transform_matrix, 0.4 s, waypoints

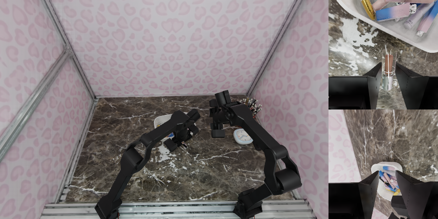R 383 -194 193, 48 14 -86, -87 1 -49, 31. L 311 -45 88, 7 -9 -99, 56 -82 12, 20. Camera -112 56 884, 64 -1 -77, -2 -100 0
right matrix: 0.061 -0.874 0.482 0.383 -0.990 0.008 0.141 -0.194 -0.128 -0.486 -0.864 0.193; gripper: 0.031
left matrix: 0.823 0.564 0.067 0.311 0.568 -0.818 -0.094 -0.045 0.002 0.116 -0.993 0.088; gripper: 0.020

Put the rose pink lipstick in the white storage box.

right matrix: 0.061 -0.874 0.482 0.384 -0.990 0.009 0.141 -0.194 -0.128 -0.486 -0.865 0.193
left matrix: 0.740 0.638 0.211 0.371 0.672 -0.711 -0.206 -0.059 0.018 0.294 -0.956 0.096; gripper: 0.000
